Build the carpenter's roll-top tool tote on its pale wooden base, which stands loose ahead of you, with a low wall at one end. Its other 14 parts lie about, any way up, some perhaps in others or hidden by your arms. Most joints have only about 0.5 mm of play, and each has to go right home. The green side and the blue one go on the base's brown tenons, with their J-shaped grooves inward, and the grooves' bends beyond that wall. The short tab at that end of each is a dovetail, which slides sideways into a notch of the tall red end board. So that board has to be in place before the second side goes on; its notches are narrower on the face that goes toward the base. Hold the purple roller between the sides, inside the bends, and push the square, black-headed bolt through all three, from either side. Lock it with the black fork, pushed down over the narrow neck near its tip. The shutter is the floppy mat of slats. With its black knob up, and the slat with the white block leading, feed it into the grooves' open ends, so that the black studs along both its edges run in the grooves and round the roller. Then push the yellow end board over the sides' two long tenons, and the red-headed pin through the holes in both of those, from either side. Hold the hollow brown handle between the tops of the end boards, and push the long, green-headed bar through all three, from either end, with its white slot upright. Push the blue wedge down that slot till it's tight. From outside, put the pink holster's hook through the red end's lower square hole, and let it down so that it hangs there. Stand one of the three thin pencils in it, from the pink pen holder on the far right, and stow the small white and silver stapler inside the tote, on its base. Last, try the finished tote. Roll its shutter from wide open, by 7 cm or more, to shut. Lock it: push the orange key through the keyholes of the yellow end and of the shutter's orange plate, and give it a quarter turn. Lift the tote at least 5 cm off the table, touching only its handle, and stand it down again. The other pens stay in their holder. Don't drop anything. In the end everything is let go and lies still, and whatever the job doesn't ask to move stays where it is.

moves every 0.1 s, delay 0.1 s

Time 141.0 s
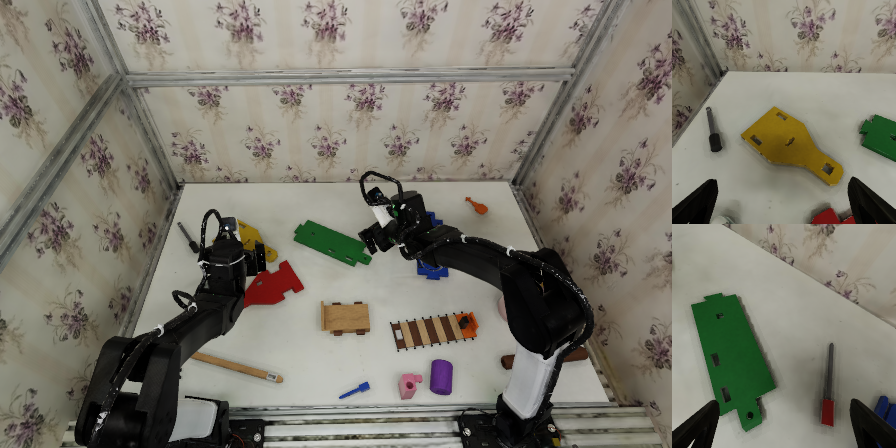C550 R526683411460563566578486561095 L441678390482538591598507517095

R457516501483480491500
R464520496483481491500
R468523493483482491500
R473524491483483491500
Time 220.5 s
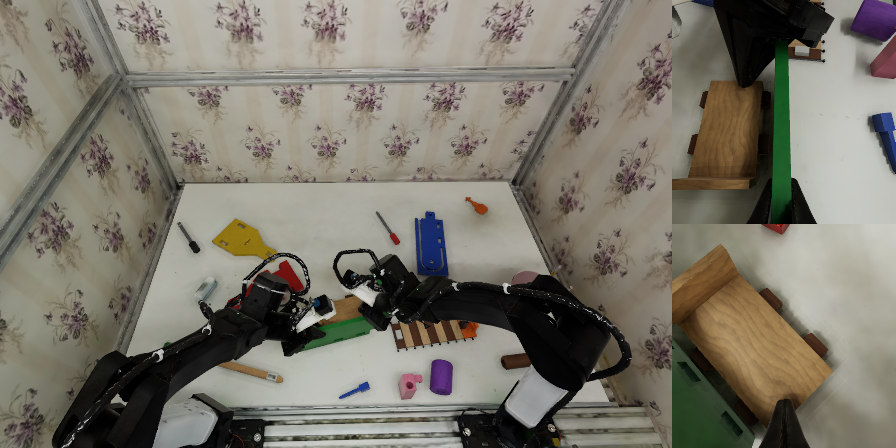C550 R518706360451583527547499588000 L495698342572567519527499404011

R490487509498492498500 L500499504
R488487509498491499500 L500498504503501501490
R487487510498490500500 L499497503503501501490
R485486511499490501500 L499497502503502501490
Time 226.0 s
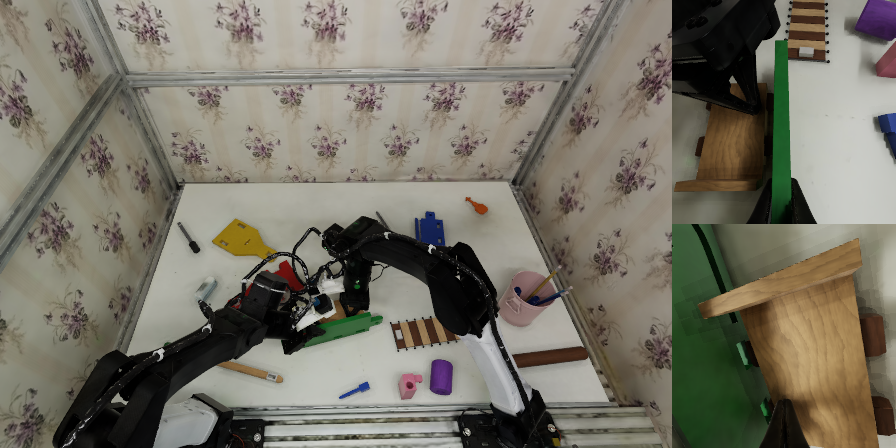C550 R511707356488594467503534594000 L495697343571567521527501404011

R497506508503500500500
R498508508503500500500 L499500504
R498509508503500500500 L498500509500500500490
R498509508503500500500 L498499512501499500490
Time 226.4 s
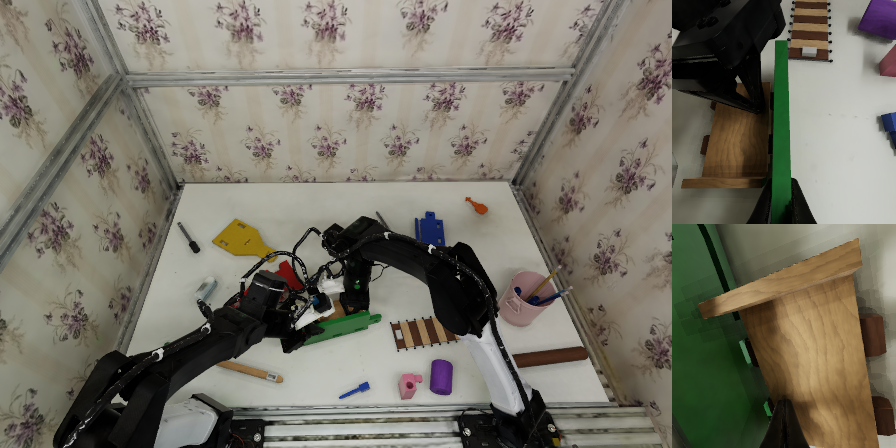C550 R511707356488594467503534594000 L494697344572567521527501404011

R498509508503500500500 L498499515
R498509508503500500500 L498498515504498501490
R498509508503500500500 L498498516504498502490
R498509508503500500500 L497499518505498502490
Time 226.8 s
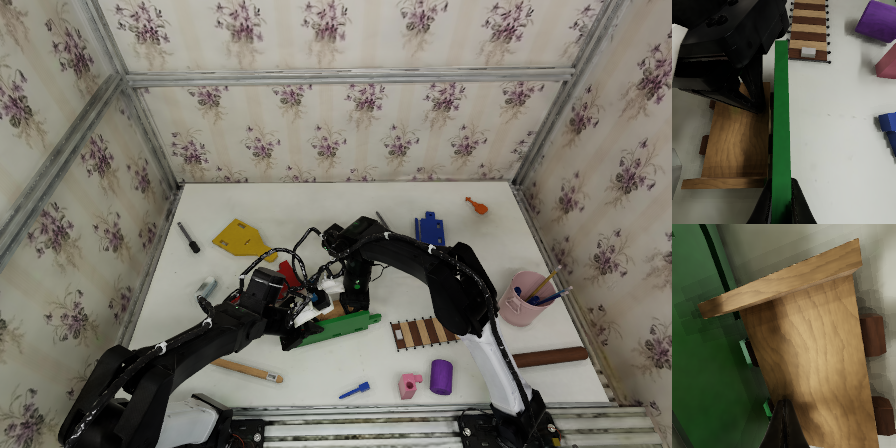C550 R511707356488594467503534594000 L494697344572567519526499404011

R498509508503500500500 L496499517505497502490
R498509508503500500500 L496499516506497501490
R498509508503500500500 L496500516506497502490
R498509508503500500500 L496500516506497502490
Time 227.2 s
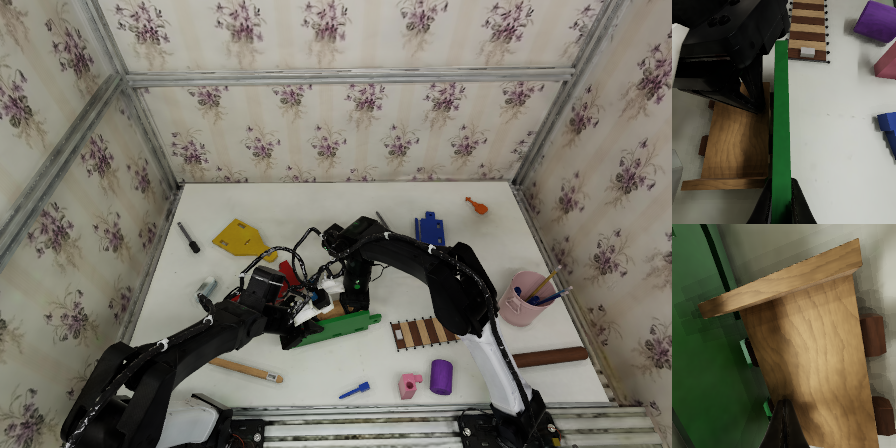C550 R511707356489594467503534594000 L494697344572567518526498403011

R498509508503500500500 L497501516506497502490
R498509508503500500500 L498501515506497502490
R498509508503500500500 L499500515506497502490
R498509508503500500500 L499499516506497502490
R498509508503500500500 L498499516506497502490
R498509508503500500500 L497499516506497502490
R498509508503500500500 L498499516506497502490
R498509508503500500500 L497499516506496502490
R498509508503500500500 L497499516506496502490
R498509508503500500500 L497499516506496502490
R498509508503500500500 L498499515506497501490
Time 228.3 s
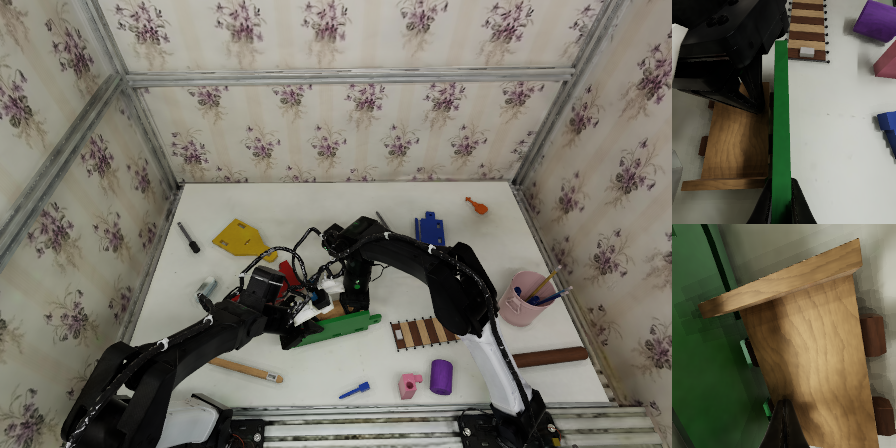C550 R511707356489594467503534594000 L494697344573567517525498403011

R498509508503500500500 L498498515506497501490
R498509507503500500500 L498497513506497501490
R499509507503500500500 L499497511505497500490
R499509507503500500500 L499497510505498500490
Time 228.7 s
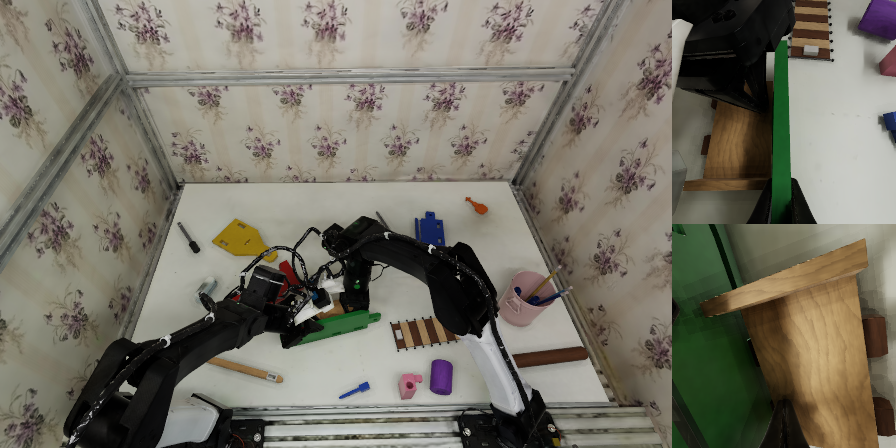C550 R511707356488594467503533594000 L494698346572567518526499403011

R499509507503500500500 L499497510505498500490
R499509507503500500500 L499497510505498500490
R499509507503500500500 L499497509505498500490
R499509507503500500500 L499497509505498500490
R499509507503500500500 L499497509504498500490
R499509507503500500500 L499497509504498500490
R499509507 L500497504
R499509507 L500497504
R499509507 L500497504
R499509507 L500497504
R499509507 L500497504
R499509507 L500497504
R499509507 L500497504
R499509507 L500497504
R499509506 L500497503
R499509507 L500497503
R499505508 L500497503
R498501509503500501500 L500497503
R498497510503500501500 L500497503
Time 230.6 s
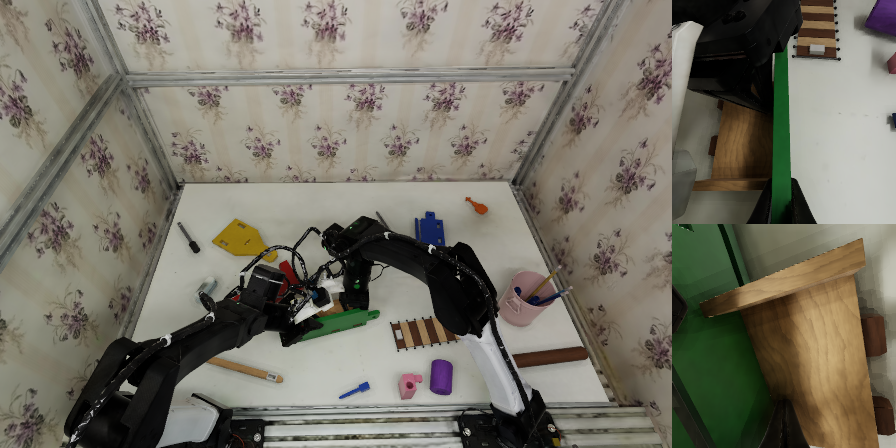C550 R511707357488594469503532595000 L493698347571567521527503404011

R499493509502500502500 L501497501
R503487511 L502497499
R507479512 L503498497
R511470515 L503498497497501498490
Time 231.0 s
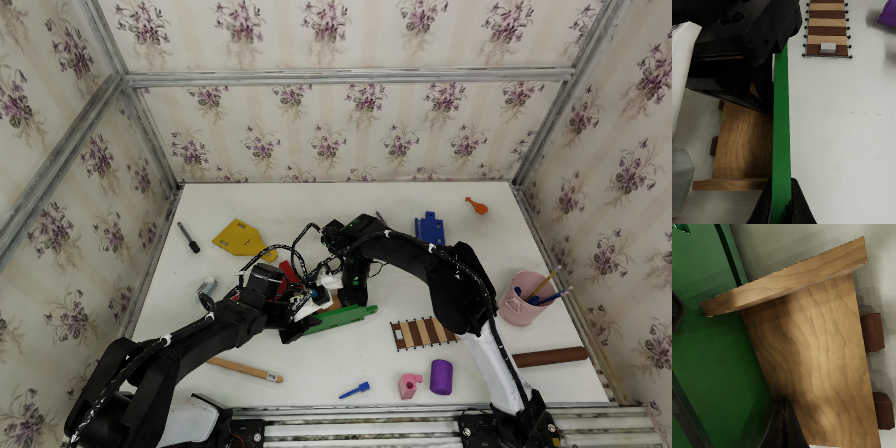C550 R509706361486595472502529596000 L493697350569567526529508405011

R514465514 L502500495496503498490
R514467510 L501503492495504500490
R516467508 L501507487492505501490
R517470505 L501512483491506502490
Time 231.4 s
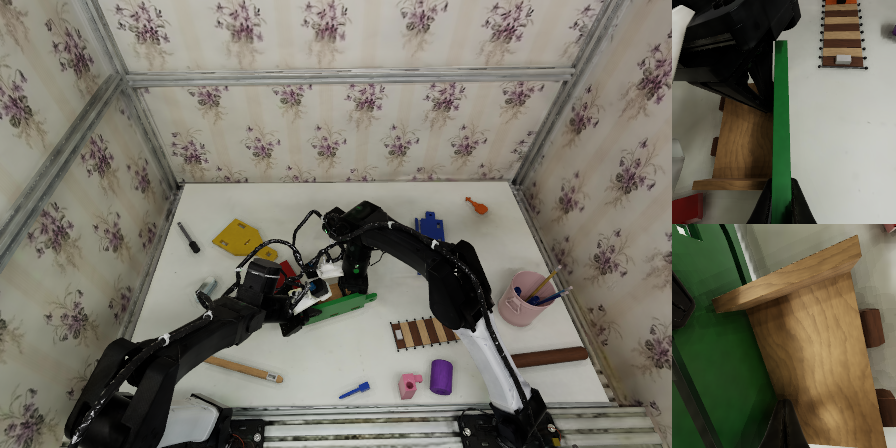C550 R510701365485595472501529596000 L493694354571563531531512406011

R515471505 L501514481489507502490
R514473505 L500516479489507502490
R512474505 L501516477489508502490
R510476503 L502516475489508502490
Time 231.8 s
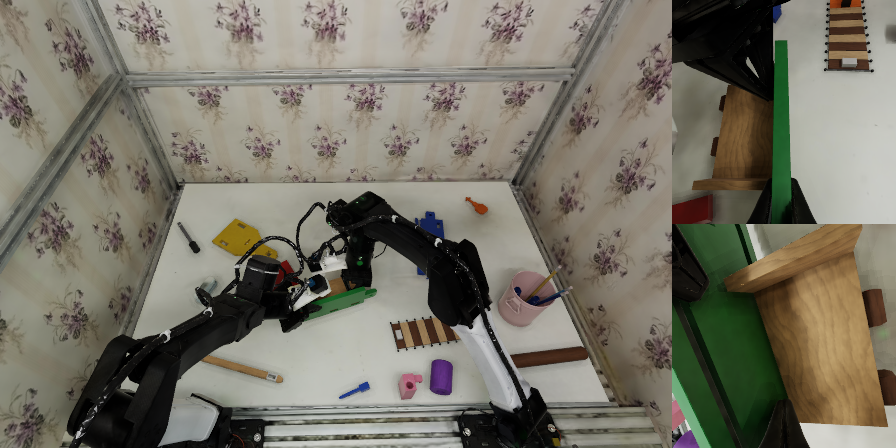C550 R513697367487595470501530595000 L492693356571563532532513406011

R508479502 L503517475488509502490
R507481502 L503516476488510502490
R505482503 L502514477489511502490
R503483505503501502500 L501511479490510501490
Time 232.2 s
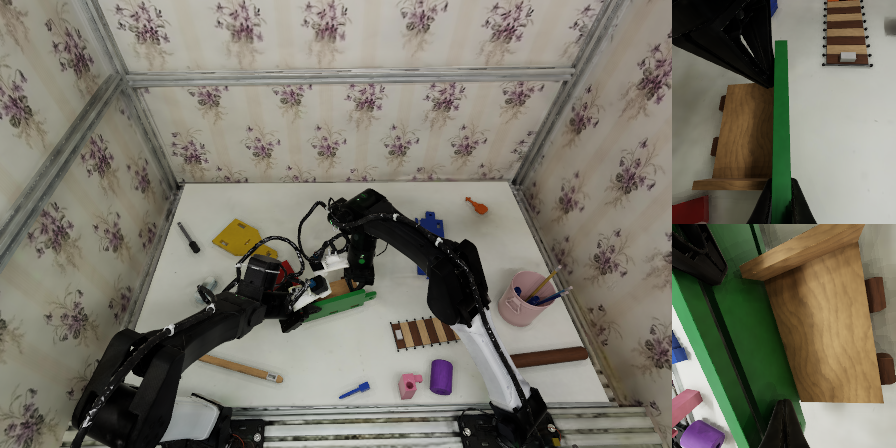C550 R514696366490594467502533594000 L492695356570565529528511405011

R502483507504501503500 L501508480491510500490
R502485507503501503500 L501508480490510500490
R502486506503501503500 L502508479490510500490
R501488503502500502500 L502509478489510500490
